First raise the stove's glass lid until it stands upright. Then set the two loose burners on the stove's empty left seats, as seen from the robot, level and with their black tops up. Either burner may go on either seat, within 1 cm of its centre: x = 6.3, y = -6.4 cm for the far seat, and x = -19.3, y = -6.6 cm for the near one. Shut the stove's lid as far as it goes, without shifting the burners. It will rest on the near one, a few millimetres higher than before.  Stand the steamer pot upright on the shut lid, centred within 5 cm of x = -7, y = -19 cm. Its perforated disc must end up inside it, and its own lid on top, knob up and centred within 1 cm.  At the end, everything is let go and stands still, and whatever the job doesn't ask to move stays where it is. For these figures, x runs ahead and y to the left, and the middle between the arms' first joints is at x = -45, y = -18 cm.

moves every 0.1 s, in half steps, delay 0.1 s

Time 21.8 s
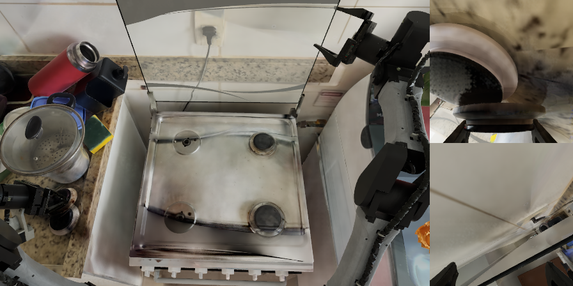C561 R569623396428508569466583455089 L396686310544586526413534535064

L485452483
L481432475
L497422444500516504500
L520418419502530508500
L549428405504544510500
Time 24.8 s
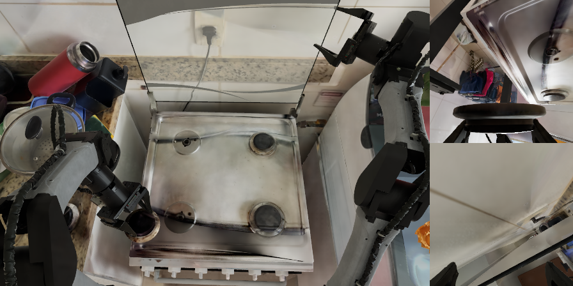C561 R569623396428508569466583455089 L456678291541583463547516587064

L542528538516554491500
L542534536516554491500
L540538536516554491500
L538544534514554491500
L534546532514552493500
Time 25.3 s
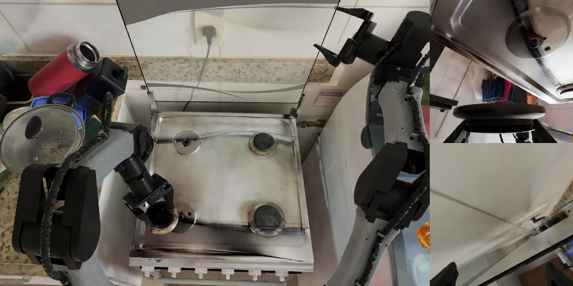C561 R569623396428508569466583455089 L466686298533583454573509568064

L523536527514542493500
L515530521512532495500
L509526518512526495500
L507526518510522496500
L507524514508520498500
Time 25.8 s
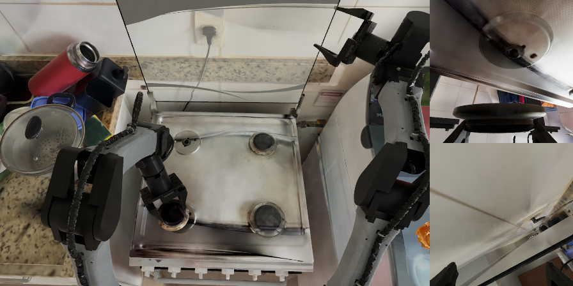C561 R569623396428508569466583455089 L471694301526583451586504551064

L507518514508518498500
L505514514508516498500
L505512514508516498500
L503512512508514498500
L505514512506514498500
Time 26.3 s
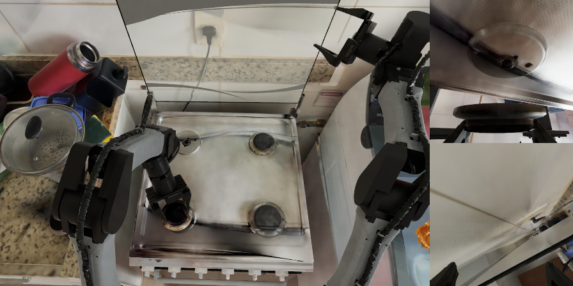C561 R569623396428508569466583455089 L473698302523583450589502545064

L503508510506512498500
L500504508506510500500
L498498506506508500500
L498496506506508500500
L498496504504508500500
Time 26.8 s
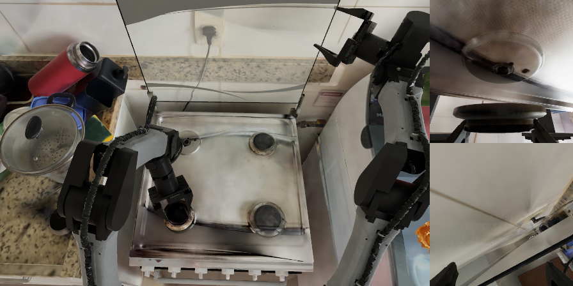C561 R569623396428508569466583455089 L473700302522584450590501543064

L498496504504506500500
L498494504504506500500
L498494504
L498494504
L500494502
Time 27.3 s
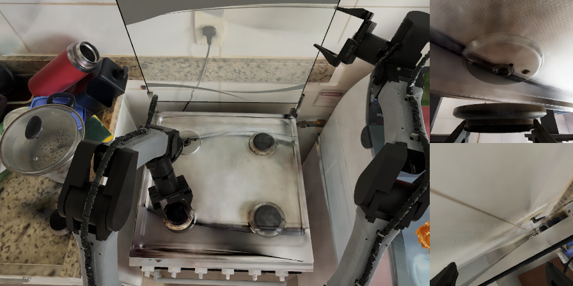C561 R569623396428508569466583455089 L473701303521584450592501540064

L500496500
L500496500
L500496500
L500496500
L500496500
L500496500
L500496500
L500496500
L500496500
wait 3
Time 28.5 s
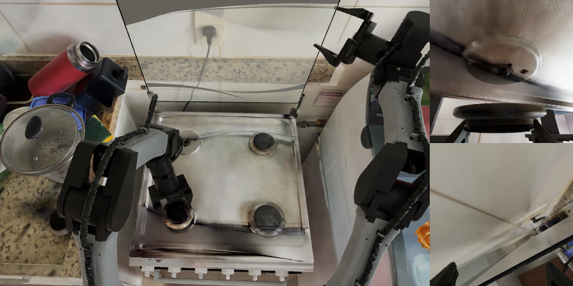C561 R569623396428508569466583455089 L473700303520585451592500539064

hold
L500516506
L501530512
L503540514
L501550512
L500554508
L498550508
L500542508
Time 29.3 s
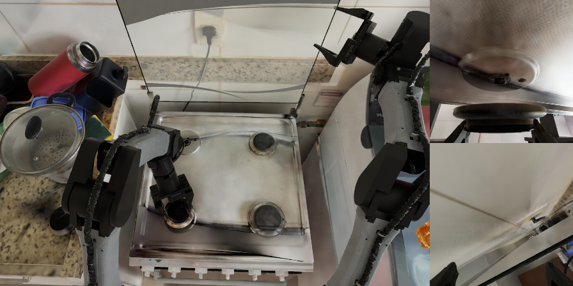C561 R569623396428508569466583455089 L473703305520585451592500539064

L498540506
L498542504
L498544502
L498546500
L498540498
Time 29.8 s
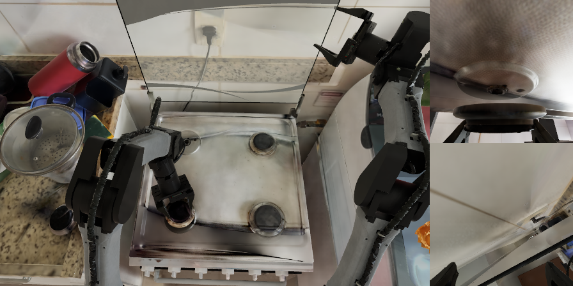C561 R569623396428508569466583455089 L474706306521585452592500539064

L498534498
L498530496
L496528496
L496528496
L496528494
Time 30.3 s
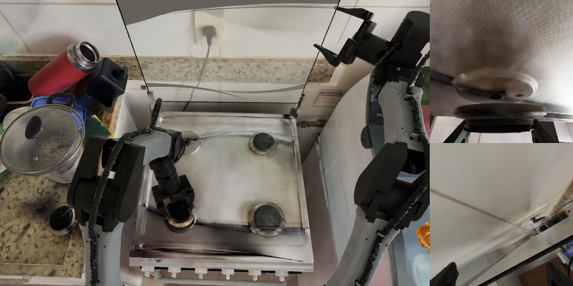C561 R569623396428508569466583455089 L474708306521585452592500539064

L498524496
L498514498
L498506498
L500504498
L500504498
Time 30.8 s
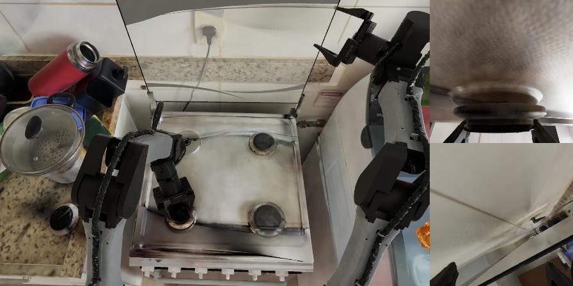C561 R569623396428508569466583455089 L474710306521585451592500539064

L500504498
L498504498
hold
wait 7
L500502500502500500514
L500502500502500500512
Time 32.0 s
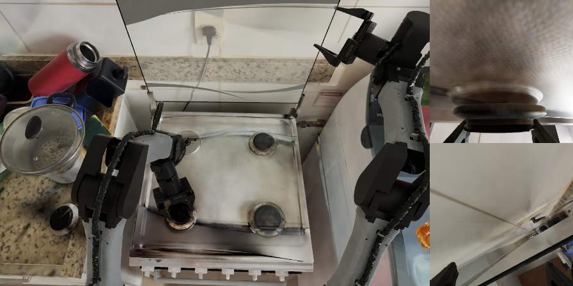C561 R569623396428508569466583455089 L474711305521584451592500539066

L500498500500498500508
L500492504
L502492504
L502492504
L502474504
L502456504
L474424501506492506500
L450394499510482509500
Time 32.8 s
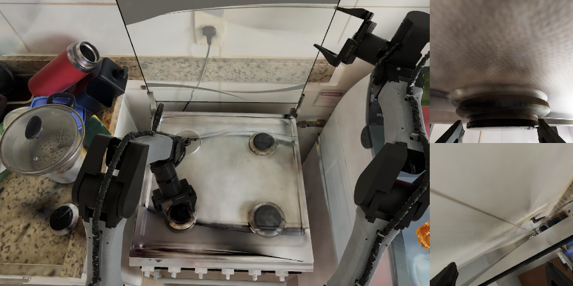C561 R569623396428508569466583455089 L474711305521584450592500539076

L425396490515474515500
L413420478513470517500
L416450468507472520500
L420466466507474520500
L420468468511472519500
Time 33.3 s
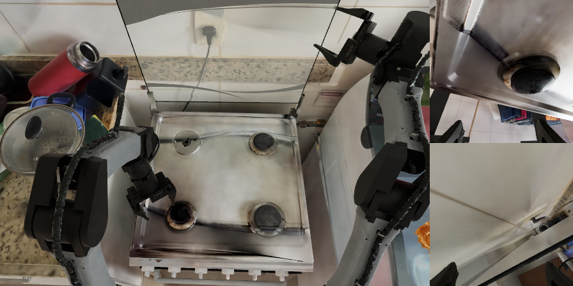C561 R569623396428508569466583455089 L460696303522590462584502554076

L422468472515474519500
L421470474517474519500
L421474474519474519500
L422478470517474519500
L422476466519474521500
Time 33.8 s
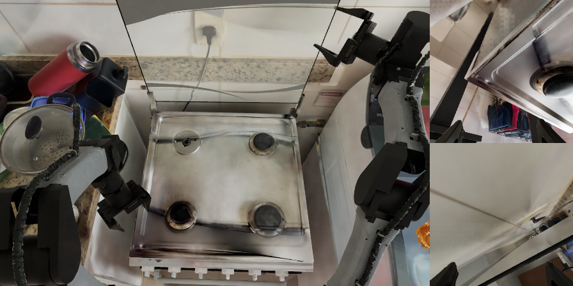C561 R569623396428508569466583455089 L443690295518594472571507570076

L422476466521476523500
L426478466519478523500
L422478468521478525500
L418478470523478525500
L431480475521482523500
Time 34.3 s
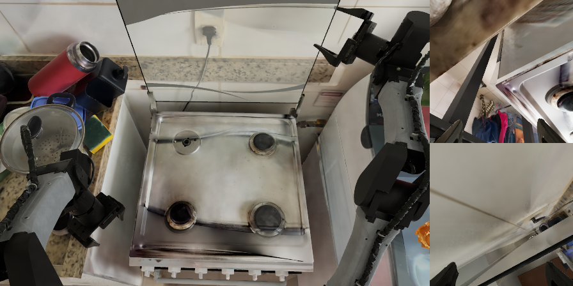C561 R569623396428508569466583455089 L430686286510598486556506583076

L427472490523486525500
L422466500527490529500
L434470505523492525500
L425460520529494527500
L418452536534498530500
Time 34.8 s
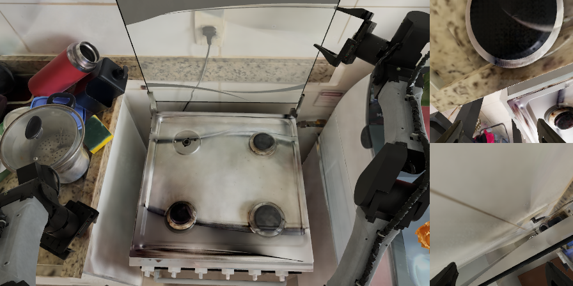C561 R569623396428508569466583455089 L418681284500600499546501589076

L420458546531500528500
L432466549529504527500
L446476549523506521500
L456484540519504517500
L460486536517502515500
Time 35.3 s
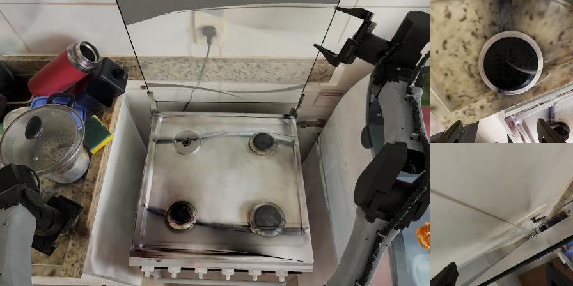C561 R569623396428508569466583455089 L409678288490599510545495589076

L464486536517502515500
L464486534515502515500
L466486532515502513500
L467488528513502513500
L471486525513502511500
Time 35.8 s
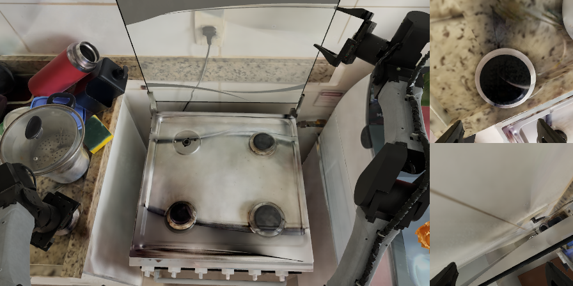C561 R569623396428508569466583455089 L406678291487598515545493589076

L477486521510502509500
L479486519508502510500
L481486519508502510500
L483486517508502510500
L483484517508502510500
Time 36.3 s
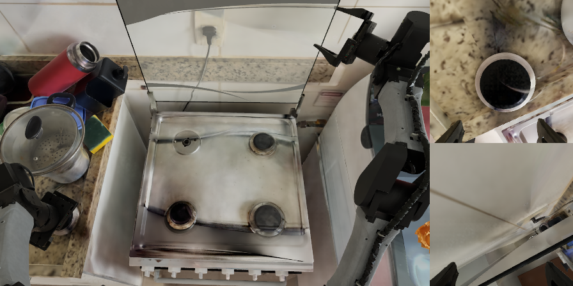C561 R569623396428508569466583455089 L405678292486598516545492589076

L485486515508502508500
L487488511506500506500
L490488508504500504500
L494492504
L498496502
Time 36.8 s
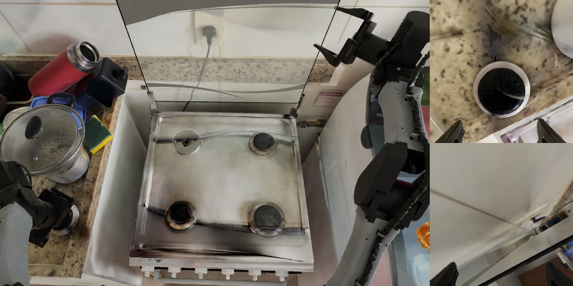C561 R569623396428508569466583455089 L403677294483597519546491588076

hold
hold
L496512502502500500500
L490526506
L487538511504500500500
L490550508502500496500
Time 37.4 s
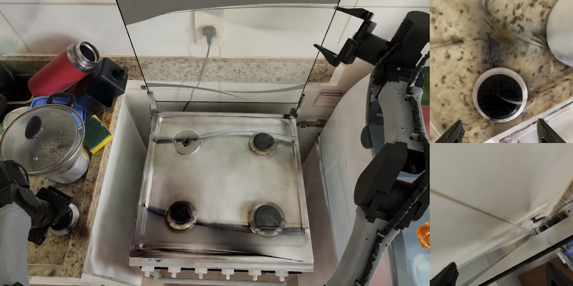C561 R569623396428508569466583455089 L401677295481596521546490588076

L496550504500500494500
L500542506502502494500
L504538506502502494500
L508538504500502494500
L510540501498502492500
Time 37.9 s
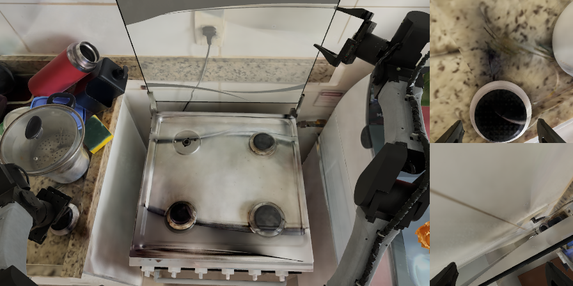C561 R569623396428508569466583455089 L398682297480595523546489588076

L510540499498502492500
L510540499498502492500
L512534497498502492500
L514528495498502492500
L514524493498502492500
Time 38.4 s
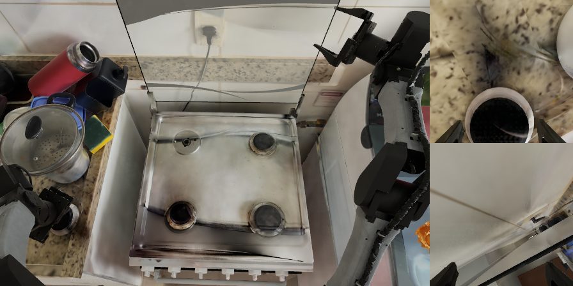C561 R569623396428508569466583455089 L397685298480595523546488588076

L516524493498502492500
L516524491496502492500
L518524491496502492500
L514520493496502492500
L510512496
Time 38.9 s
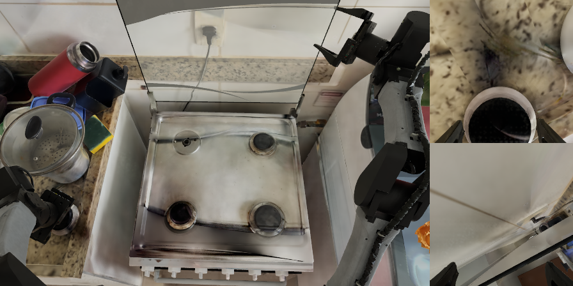C561 R569623396428508569466583455089 L398687297482596522546488588076

L506504500
hold
hold
hold
L500502498500500500494
L500502498500500500494
